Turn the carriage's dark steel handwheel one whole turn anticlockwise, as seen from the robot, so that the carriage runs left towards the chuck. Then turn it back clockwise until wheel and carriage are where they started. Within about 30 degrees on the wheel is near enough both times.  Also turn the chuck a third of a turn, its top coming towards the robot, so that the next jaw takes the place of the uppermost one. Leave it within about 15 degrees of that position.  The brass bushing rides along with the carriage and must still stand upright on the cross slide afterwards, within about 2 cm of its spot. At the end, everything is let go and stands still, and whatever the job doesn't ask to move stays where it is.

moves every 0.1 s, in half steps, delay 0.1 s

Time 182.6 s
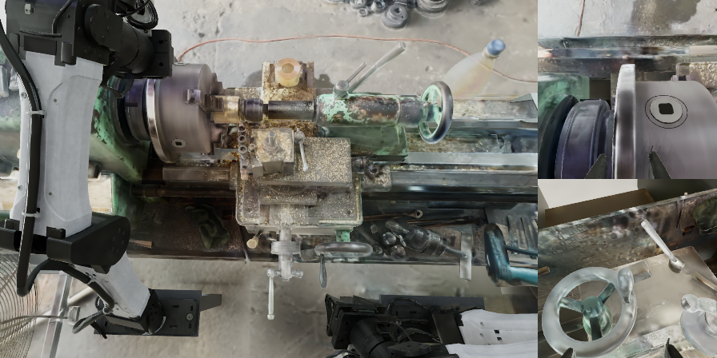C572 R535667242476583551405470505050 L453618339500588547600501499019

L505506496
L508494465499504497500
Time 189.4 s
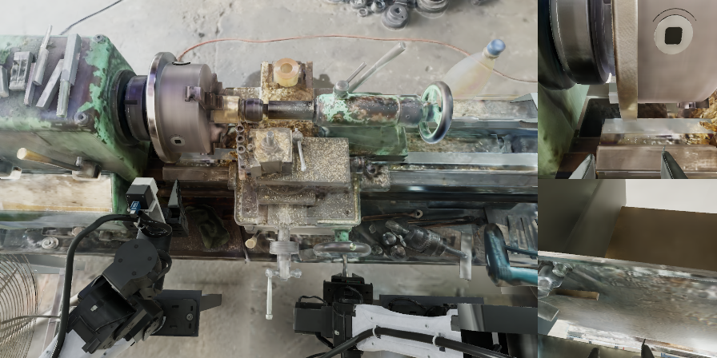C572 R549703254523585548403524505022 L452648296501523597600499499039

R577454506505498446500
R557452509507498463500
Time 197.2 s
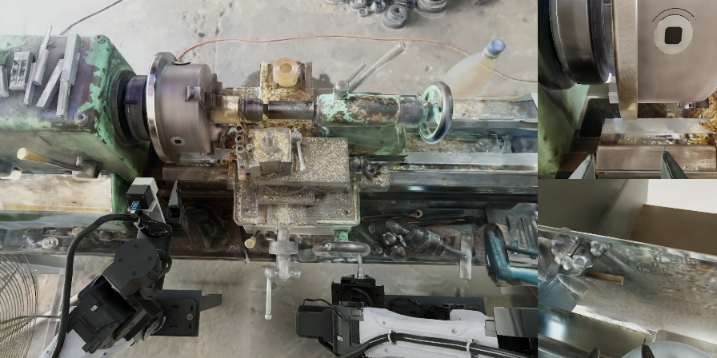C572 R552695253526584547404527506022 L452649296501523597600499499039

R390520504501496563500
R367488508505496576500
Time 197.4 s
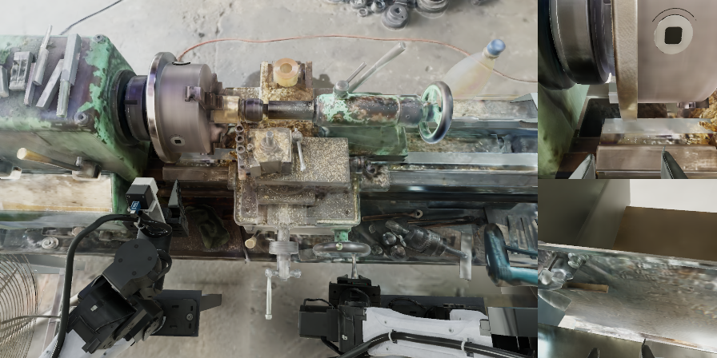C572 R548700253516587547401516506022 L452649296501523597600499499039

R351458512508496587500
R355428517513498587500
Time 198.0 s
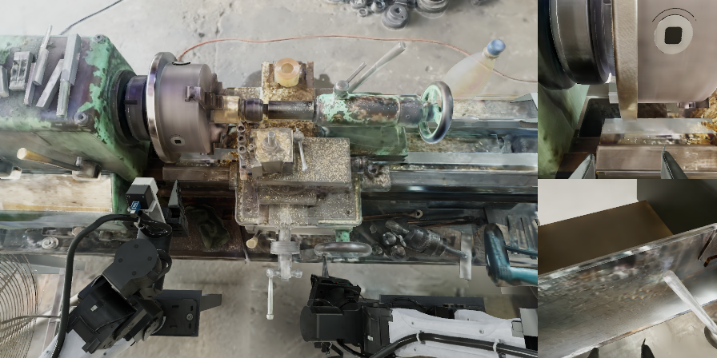C572 R528698253471583547407464506022 L452649296501523597600499499039

R420392519513502551500
R422382520514504549500
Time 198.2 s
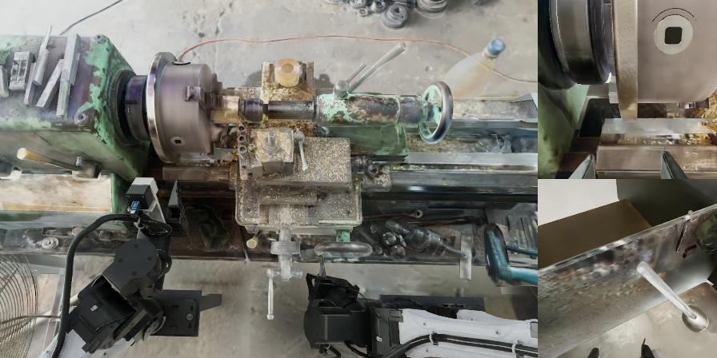C572 R526695253463580548411456506022 L452649296501523597600499499039

R421372522514504549500
R471438516511502522500
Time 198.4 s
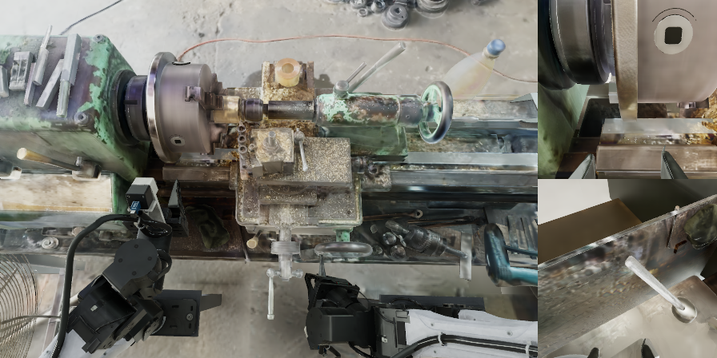C572 R525692253460578548412452506022 L452649296501523597600499499039

R518504513506502494500
R516508512506502494500
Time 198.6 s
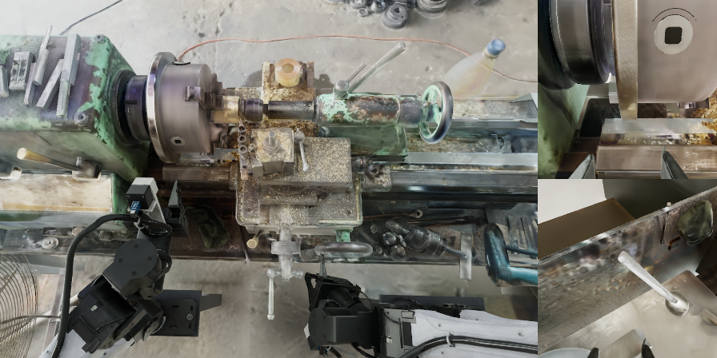C572 R525691253459577548413450506022 L452649296501523597600499499039

R514508512506502494500
R509504512506502497500
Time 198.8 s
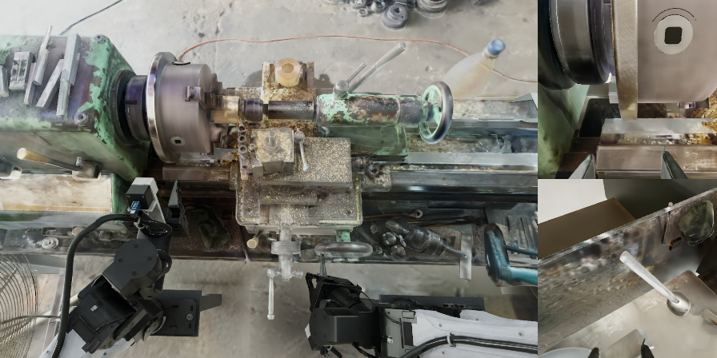C572 R525691253459577548413451506021 L452649296501523597600499499039

R507502513506502497500
R509502512506502497500
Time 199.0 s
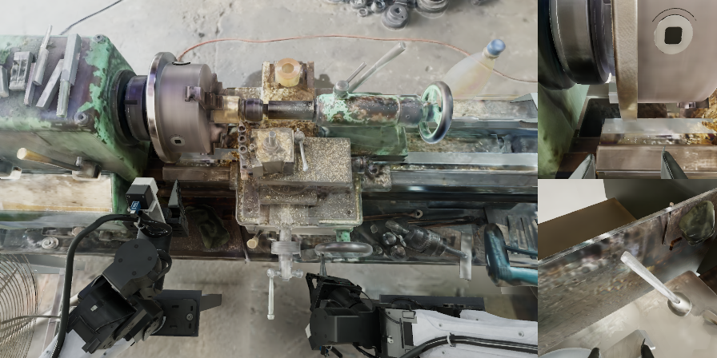C572 R525691253459577548413451506021 L452649296501523597600499499039

R509502512506502497500
R508502511506502497500
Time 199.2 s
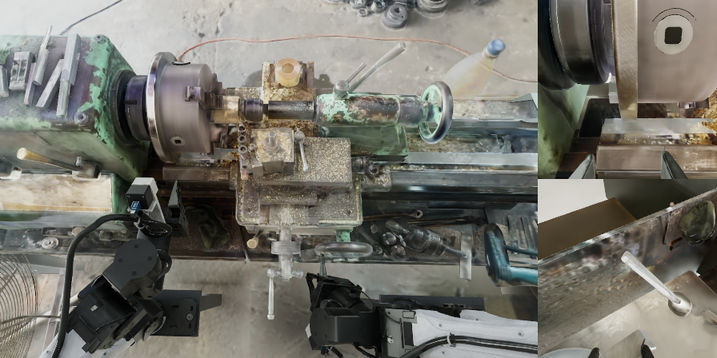C572 R525691253459577548413451505021 L452649296501523597600499499039

R503500511
R502500508
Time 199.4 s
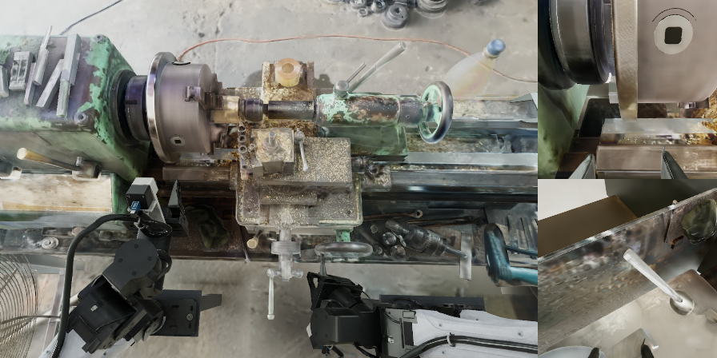C572 R526691254460577550413451505021 L452649296501523597600499499039

R503502504
R503502502
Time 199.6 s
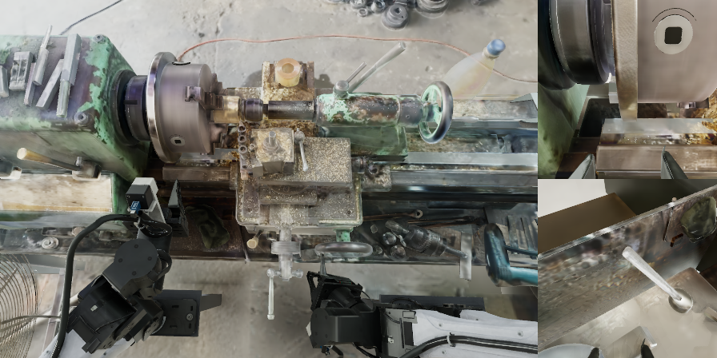C572 R526691254460576550413451504021 L452649296501523597600499499039

hold
hold
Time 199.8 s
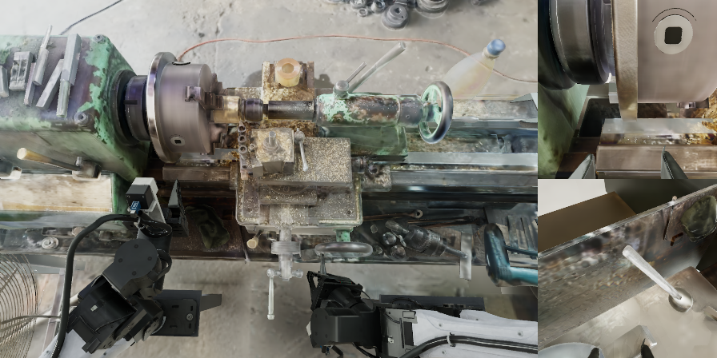C572 R526691254460576551413451504021 L452649296501523597600499499039

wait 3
R500498500497500501528
R498492499499500502528
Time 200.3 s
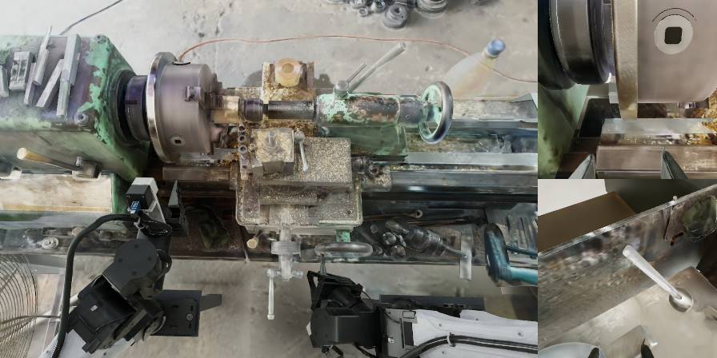C572 R526691254460576551413451504028 L452649296501523597600499499039

R498478492500500504514
R495466484498498508500
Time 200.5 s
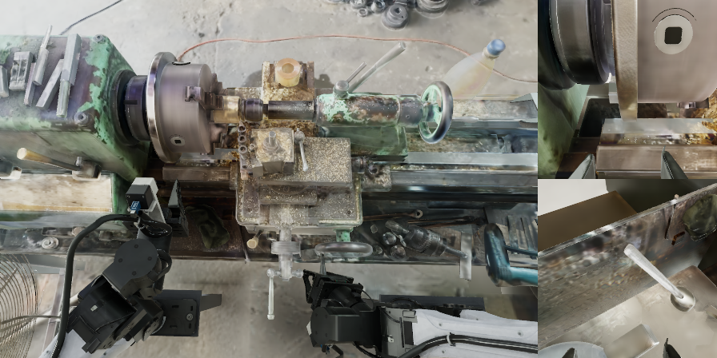C572 R527691254461577551412452504048 L452649296501523597600499499039

R498440471498500512500
R500422459497500517500
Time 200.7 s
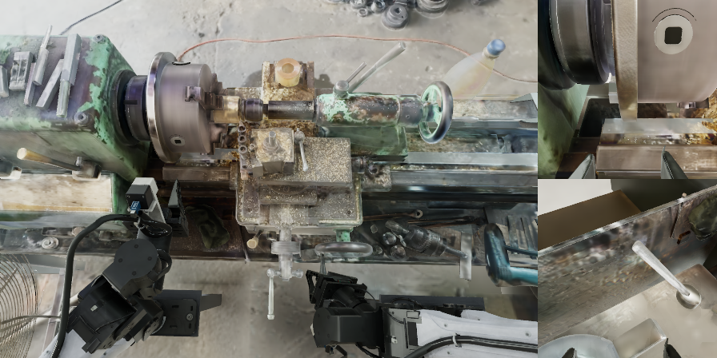C572 R529690254463578551411454504049 L452649296501523597600499499039

R499410453498502520500
R500408454498504520500
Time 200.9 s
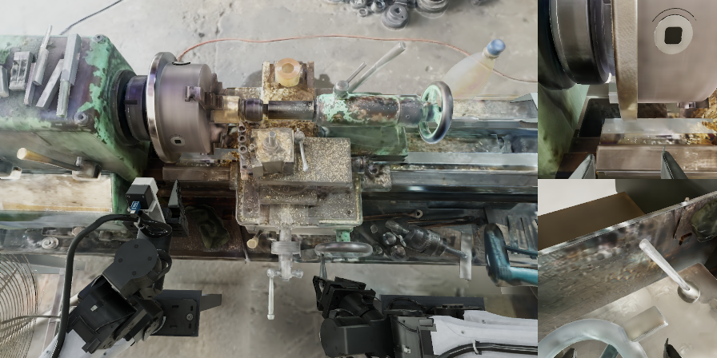C572 R532686250463578550410456503049 L452649296501523597600499499039

R504432465497506514500
R502450476498506512500
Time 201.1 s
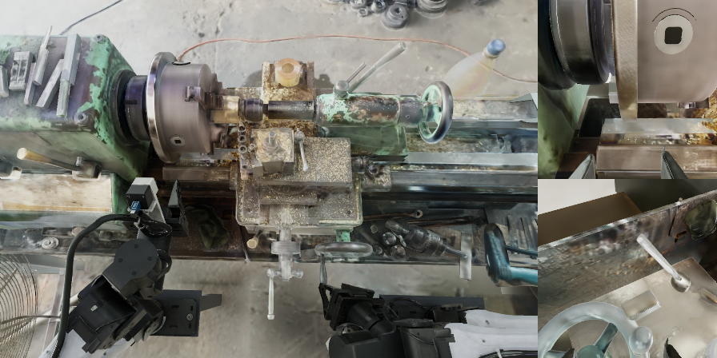C572 R534681247463578550410456502049 L452649296501523597600499499039

R494466485499506511500
R486470488498504512500
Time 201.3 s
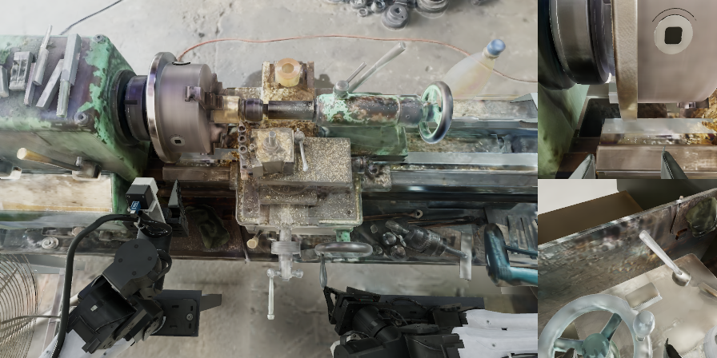C572 R536680246464578551410457503049 L452649296501523597600499499039

R480470491497504514500
R480472491498502512500
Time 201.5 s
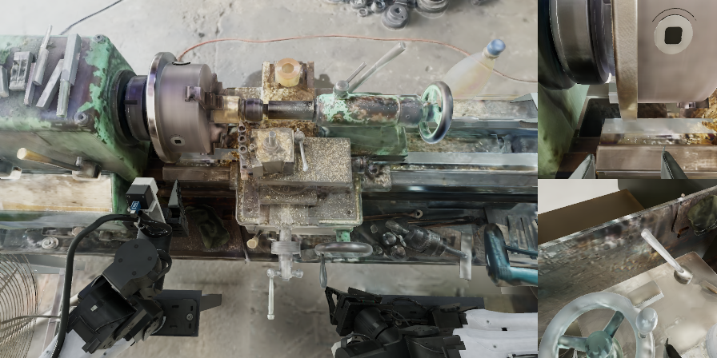C572 R537679246464578551410456504049 L452649296501523597600499499039

R481474489498500512500
R481474489499500511500
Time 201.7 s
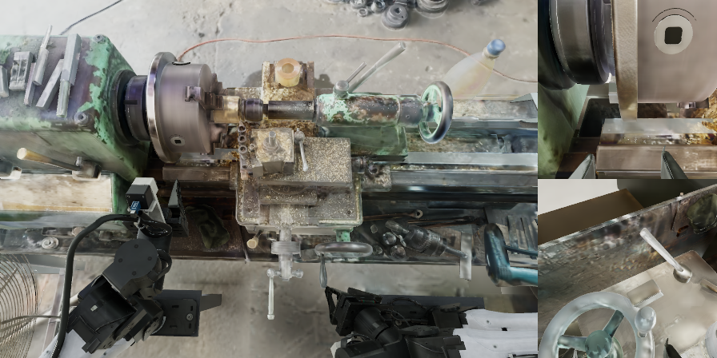C572 R536679246464578551411456504049 L452649296501523597600499499039

R485480494498500508500
R490486497
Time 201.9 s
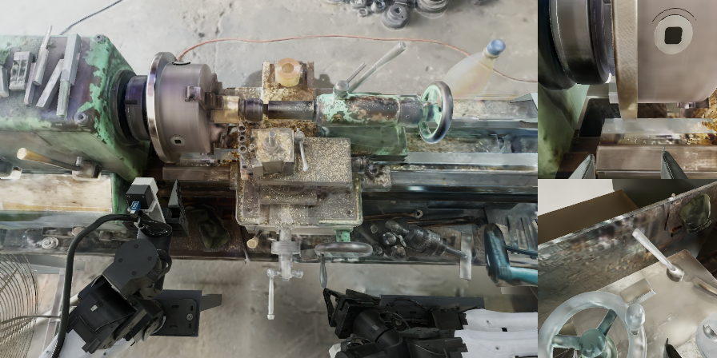C572 R535677245462577551412453504049 L452649296501523597600499499039

R497494498
hold
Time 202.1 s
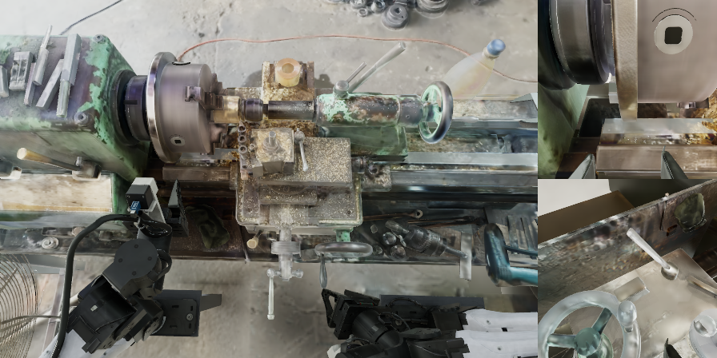C572 R534676245461577551412452505049 L452649296501523597600499499039

hold
hold
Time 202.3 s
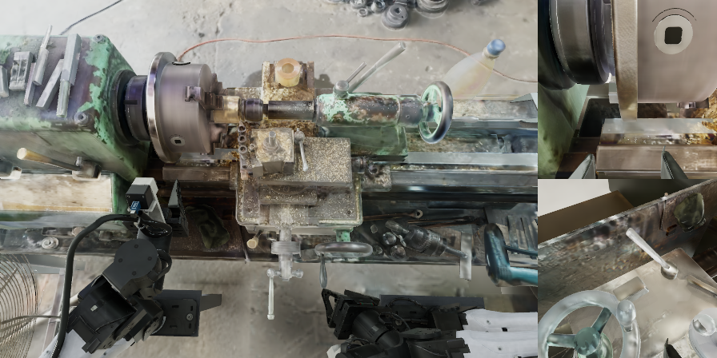C572 R534676245461577551412452505049 L452649296501523597600499499039

hold
hold
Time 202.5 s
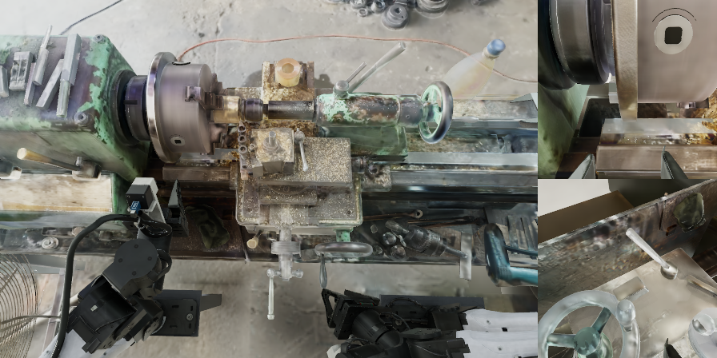C572 R534676245461577551412452505049 L452649296501523597600499499039

hold
hold
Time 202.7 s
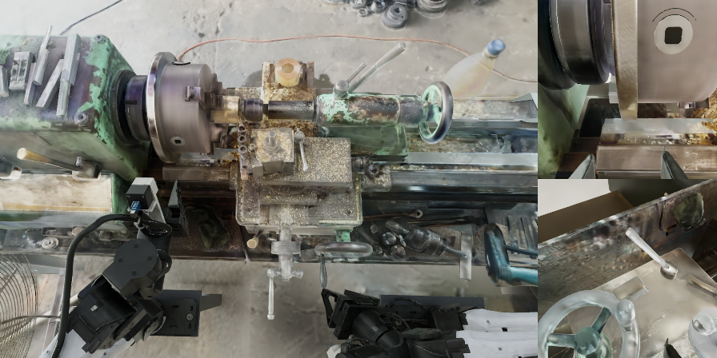C572 R534676245461577551412452505049 L452649296501523597600499499039

hold
hold
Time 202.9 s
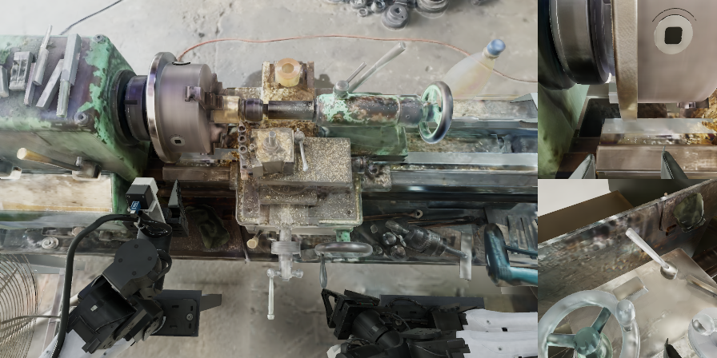C572 R534676245461577551412452505049 L452649296501523597600499499039

hold
hold
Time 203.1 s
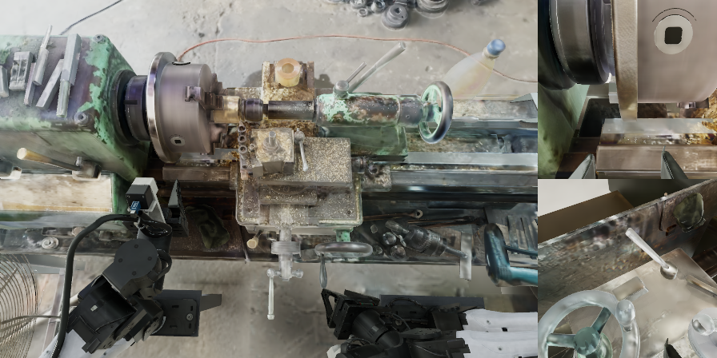C572 R534676245461577551412452505049 L452649296501523597600499499039

hold
hold
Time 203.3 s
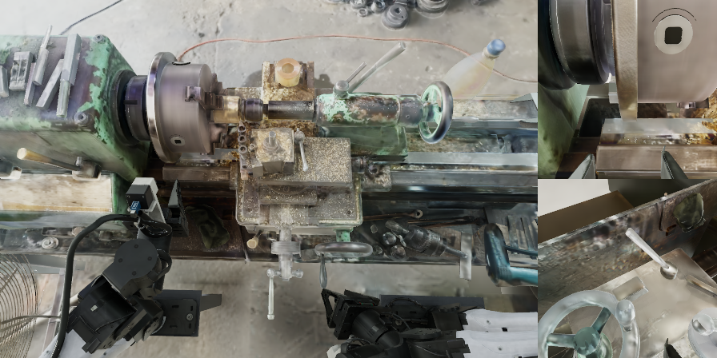C572 R534676245461577551412452505049 L452649296501523597600499499039

done
